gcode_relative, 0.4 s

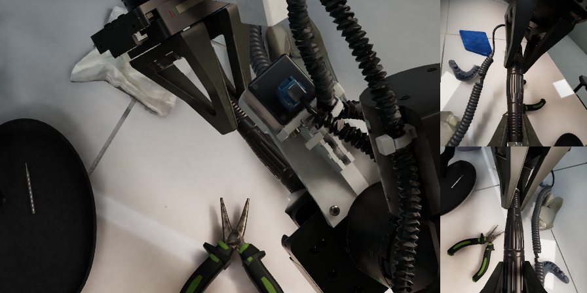R 211 -28 112, 30 55 -78, 93 -34 11, 22. L 239 49 105, -44 -79 -43, -89 31 35, 15. Camera -24 -77 753, 34 17 -93, 47 -88 1

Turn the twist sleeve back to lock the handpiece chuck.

T1 G91 G1 X0.3 Y0.3 Z0.1 A1.4 B3.6 C-0.5 S0.0
T2 G91 G1 X0.6 Y0.5 Z0.3 A0.0 B0.0 C0.0 S0.0
